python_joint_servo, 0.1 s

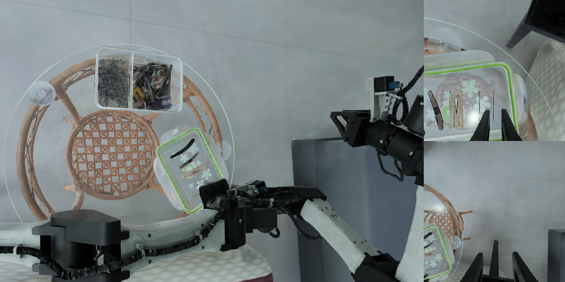R joints -2 61 74 -76 -6 -8, 228 -390 357, 46 9 -88, 13 -99 -3, 32. L joints -88 143 130 -56 -7 -18, 36 -169 161, 13 -35 -93, -93 -36 1, 13. Camera 142 202 898, 3 -44 -90, 1 -90 44
right.servo_j([-0.031, 1.060, 1.299, -1.324, -0.103, -0.135])
right.gripper.move(0.032)
left.servo_j([-1.543, 2.502, 2.275, -0.981, -0.116, -0.320])
left.gripper.move(0.013)

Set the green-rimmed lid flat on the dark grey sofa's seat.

right.servo_j([0.287, 0.812, 0.970, -1.091, 0.028, 0.086])
left.servo_j([-1.491, 2.255, 2.041, -1.044, -0.113, -0.347])
left.gripper.move(0.015)
